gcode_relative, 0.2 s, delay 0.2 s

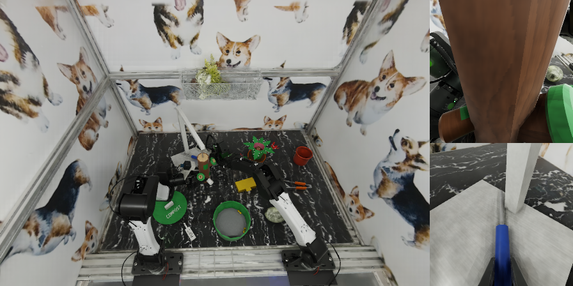R 517 152 26, 34 80 -49, 92 -38 2, 15. L 339 119 134, 23 -97 -6, -97 -23 0, 51. Camera -129 70 893, 66 -1 -75, -2 -100 -1

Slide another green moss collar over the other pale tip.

T1 G91 G1 X1.1 Y-0.2 Z-0.7 A-0.5 B-1.5 C2.8 S10.4
T2 G91 G1 X0.0 Y0.0 Z0.0 A0.0 B0.0 C0.0 S41.5
